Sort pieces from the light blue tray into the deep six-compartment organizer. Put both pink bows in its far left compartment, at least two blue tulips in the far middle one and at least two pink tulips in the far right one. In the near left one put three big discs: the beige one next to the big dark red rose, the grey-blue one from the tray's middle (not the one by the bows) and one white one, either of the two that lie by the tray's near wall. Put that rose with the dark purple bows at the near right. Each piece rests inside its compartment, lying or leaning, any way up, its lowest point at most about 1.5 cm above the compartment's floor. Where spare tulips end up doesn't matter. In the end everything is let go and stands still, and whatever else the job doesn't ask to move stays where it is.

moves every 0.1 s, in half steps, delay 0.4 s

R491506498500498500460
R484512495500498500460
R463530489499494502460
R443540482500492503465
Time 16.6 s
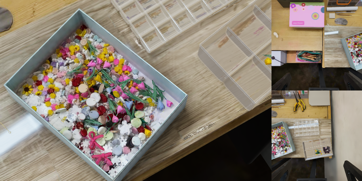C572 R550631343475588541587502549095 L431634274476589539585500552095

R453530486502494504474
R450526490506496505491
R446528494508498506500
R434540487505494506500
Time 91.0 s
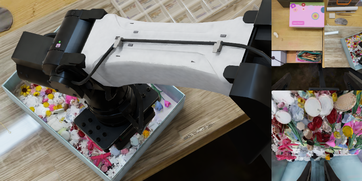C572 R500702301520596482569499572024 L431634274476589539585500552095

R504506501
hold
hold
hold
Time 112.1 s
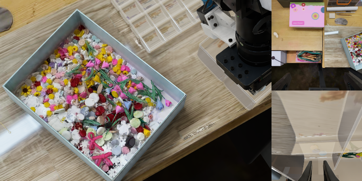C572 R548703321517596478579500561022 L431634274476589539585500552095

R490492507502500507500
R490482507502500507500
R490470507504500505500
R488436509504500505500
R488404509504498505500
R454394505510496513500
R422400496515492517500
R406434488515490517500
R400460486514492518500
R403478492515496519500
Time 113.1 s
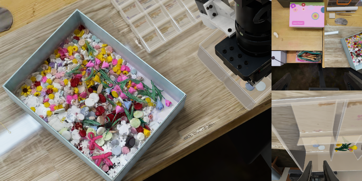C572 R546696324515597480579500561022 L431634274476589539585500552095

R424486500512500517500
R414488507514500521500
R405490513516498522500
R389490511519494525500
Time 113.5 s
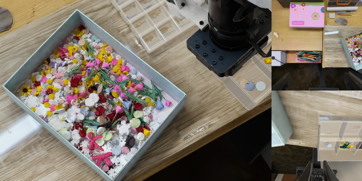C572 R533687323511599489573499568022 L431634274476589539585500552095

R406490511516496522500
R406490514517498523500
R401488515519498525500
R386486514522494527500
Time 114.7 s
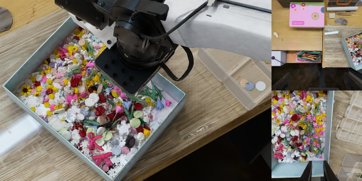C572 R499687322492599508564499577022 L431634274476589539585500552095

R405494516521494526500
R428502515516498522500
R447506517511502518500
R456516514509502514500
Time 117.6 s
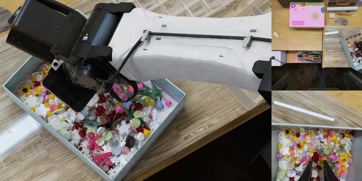C572 R479700324478595522560496580022 L431634274476589539585500552095

R497498500
hold
R497502500
R497506498498502499500
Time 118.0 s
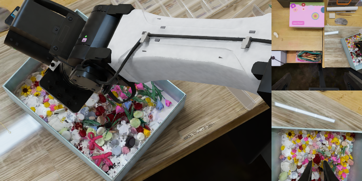C572 R478699324476594522559496580022 L431634274476589539585500552095

R498506499
R498504499
R496498499
R496494499
R496494499
R496494499
R496494499
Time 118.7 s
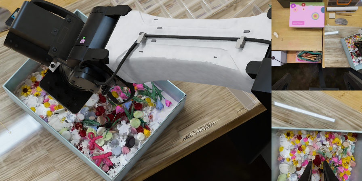C572 R478701324477595522560496580022 L431634274476589539585500552095

R496494499
R496494499
R497494500
R497496500
hold
R502504501500500497500
R503510500
R503510500
R504512498498500496500
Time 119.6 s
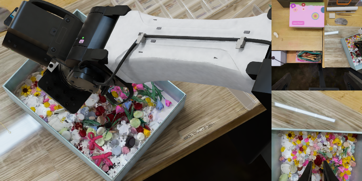C572 R477700324476595522560496580022 L431634274476589539585500552095

R504514498
R506516499
R504514498498500496500
R503508500
R503506500
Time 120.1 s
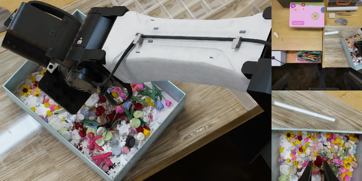C572 R477702324478595522560496580022 L431634274476589539585500552095

hold
hold
hold
R502500501500500500495
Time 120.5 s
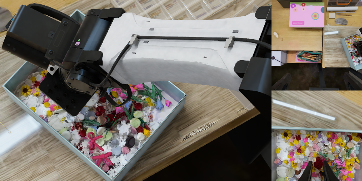C572 R478704324479596521560496580022 L431634274476589539585500552095

R502500501500500500495
R502500501500500500495
R502500501500500500495
R502500501500500500495
R500500500500500500495
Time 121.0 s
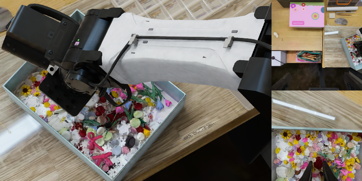C572 R478704324479596521560496580019 L431634274476589539585500552095

R502500501500500500495
R502500501500500500495
R502500501500500500508
hold
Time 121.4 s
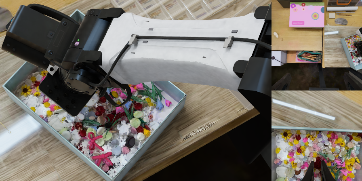C572 R478704324479596521560496580015 L431634274476589539585500552095

hold
hold
R499490502502500501500
R496480502504500505500
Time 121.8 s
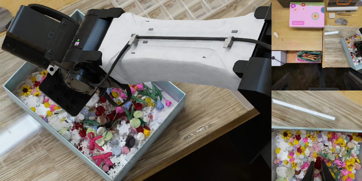C572 R478704324479596521560496580014 L431634274476589539585500552095

R495470504504500508500
R494460505506500509500
R494458505506500509500
R492458504506500509500
R492462504506500509500
R492466504506500509500
R492468504504500508500
R492470504504500508500
R494470505504500508500
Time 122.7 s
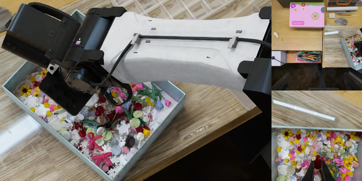C572 R478702324479595521560496580015 L431634274476589539585500552095

R492470504504500508500
R494470505504500508500
R494470505504500508500
R492470504504500508500
R492470504504500508500
R492470504504500508500
R492470504504500508500
R494470505504500508500
R494472505504500508500
R495482504504500505500
R498492503
R499496502
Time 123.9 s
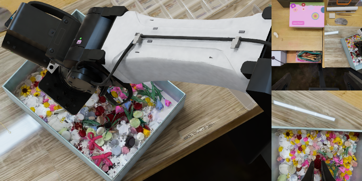C572 R477701324478595521560496580015 L431634274476589539585500552095

R499496502
R499496502
R499496502
R499496502
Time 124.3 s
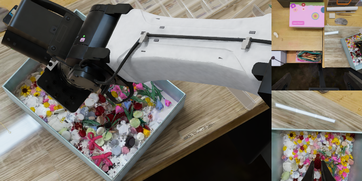C572 R477699324476594522560497580015 L431634274476589539585500552095

R499496502
R499496502
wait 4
R501504498
R501492498
R501482498
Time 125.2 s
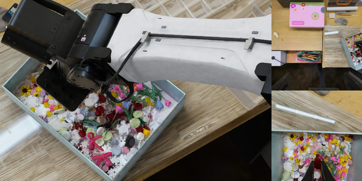C572 R477698325475594523560497580015 L431634274476589539585500552095

R507448500
R512416501
R537418508495504496500
R566440513489508492500
R594472512482510484500
R580498508482508481500
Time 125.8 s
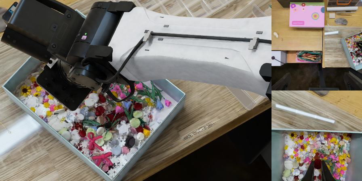C572 R477695324475594523560496580015 L431634274476589539585500552095

R583512500479504481500
R586518496479504481500
R601516496476504482500
R581510499481504485500
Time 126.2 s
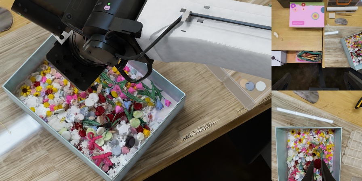C572 R484683328475594524564498576015 L431634274476589539585500552095

R581508499480504487500
R584512496480504487500
R596514496477506485500
R581512496480504487500
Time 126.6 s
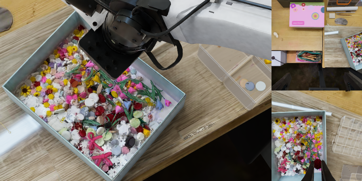C572 R496683330483597519568498573015 L431634274476589539585500552095

R578510497478504489500
R582510492477502487500
R595512494473504487500
R579510492477504487500
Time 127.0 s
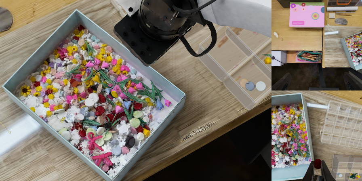C572 R508683333488598514572498569015 L431634274476589539585500552095

R577510488477502487500
R581510486474502488500
R594508489473504487500
R580508488476504489500
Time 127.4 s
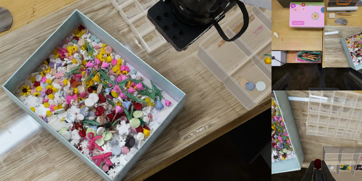C572 R520683336493599510576499565015 L431634274476589539585500552095

R578508484476502489500
R581506483473502489500
R593506488471504488500
R578506487474504491500
